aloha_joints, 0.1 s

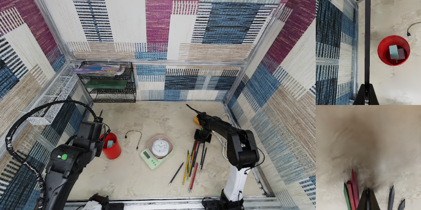R joints 7 115 79 -54 1 32, 366 -263 13, 0 -2 -100, -43 -90 1, 5. L joints -15 58 81 -78 -28 5, 224 331 307, 59 34 -73, -3 -90 -44, 5. Camera -70 57 872, 67 -4 -74, -3 -100 2
[-0.253, 1.014, 1.415, -1.367, -0.497, 0.086, 0.05, 0.127, 2.007, 1.384, -0.935, 0.019, 0.566, 0.05]

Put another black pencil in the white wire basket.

[0.044, 1.107, 1.687, -1.409, -0.499, 0.476, 0.00, 0.129, 1.994, 1.375, -0.936, 0.015, 0.568, 0.00]
